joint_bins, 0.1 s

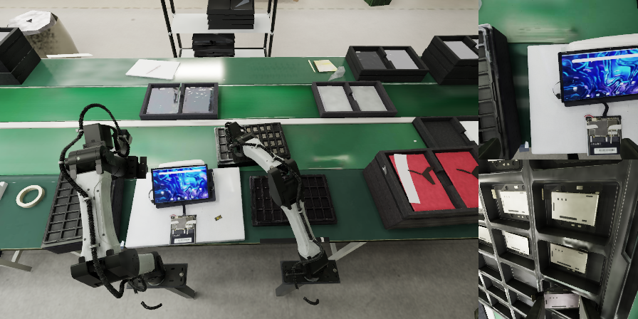R joints 29 139 119 -45 11 112, 514 -29 48, 45 3 -89, -89 -8 -45, 28. L joints 14 78 98 -84 5 12, 275 332 306, 45 1 -89, 0 -100 -1, 94. Camera -146 -5 990, 55 -2 -83, -3 -100 1

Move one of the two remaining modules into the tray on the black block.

128 127 128 128 128 128 68 128 128 128 128 128 128 255
